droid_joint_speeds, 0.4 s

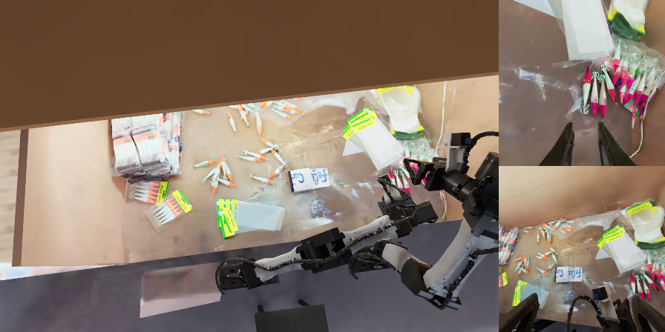R joints -27 73 116 -94 -31 -9, 232 -254 414, 72 20 -66, 1 -96 -28, 93. L joints -78 132 113 -39 -31 -86, 205 -301 109, 61 -33 -72, 12 -86 50, 26. Camera 37 226 1239, 28 -4 -96, -13 -99 0

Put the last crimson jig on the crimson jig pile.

[0.00, 0.00, 0.00, 0.00, 0.00, 0.00, 0.00, 0.00, 0.00, 0.01, -0.01, 0.00, 0.00, 0.72]
